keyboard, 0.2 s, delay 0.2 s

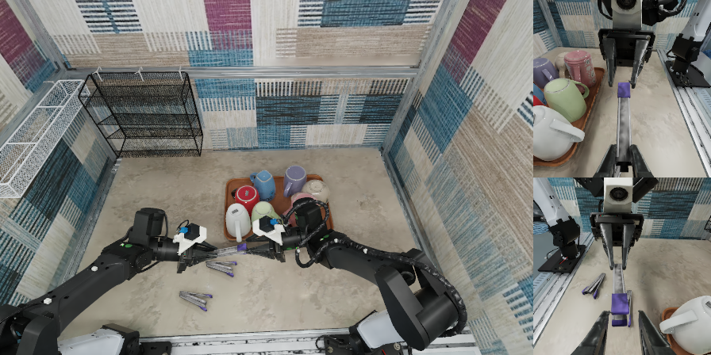R -55 718 352, -97 25 -5, -5 -1 100, 29. L -157 727 337, 92 38 11, 12 -2 -99, 16. Camera 883, -1 77 64, 100 2 0

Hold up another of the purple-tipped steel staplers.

R> a5 f21 w6 i1 e3 l8 x8 L> a22 f2 w14 i1 q8 x16
